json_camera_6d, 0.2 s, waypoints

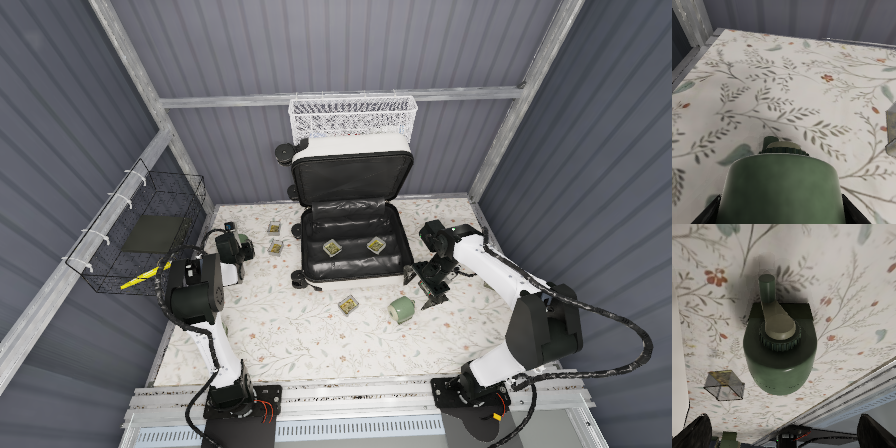R 232 207 805, -31 72 62, 44 68 -58, 86. L -358 74 1027, -19 -33 93, 97 -19 13, 63. Camera 873, -2 -65 -76
{"right": {"position": [0.232, 0.207, 0.805], "rotation": [0.842, -0.092, 0.531, 0.441, 0.684, -0.581], "gripper": 0.086}, "left": {"position": [-0.358, 0.074, 1.027], "rotation": [-0.136, -0.925, -0.356, 0.972, -0.194, 0.130], "gripper": 0.063}}

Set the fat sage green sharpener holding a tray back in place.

{"right": {"position": [0.232, 0.207, 0.805], "rotation": [0.842, -0.093, 0.532, 0.442, 0.684, -0.580], "gripper": 0.086}, "left": {"position": [-0.358, 0.074, 1.027], "rotation": [-0.136, -0.925, -0.356, 0.972, -0.194, 0.130], "gripper": 0.053}}
